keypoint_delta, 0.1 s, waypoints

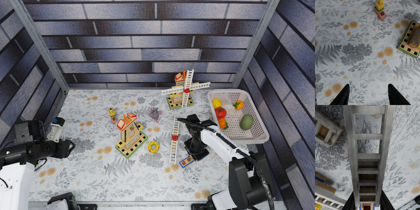R 172 808 347, -1 100 -1, 53 -1 -85, 31. L -383 668 336, 10 82 56, 98 0 -18, 57. Camera 874, 0 77 64, 100 0 0

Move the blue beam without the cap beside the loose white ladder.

R504504503517500477482501528 L500499501496502498504503497
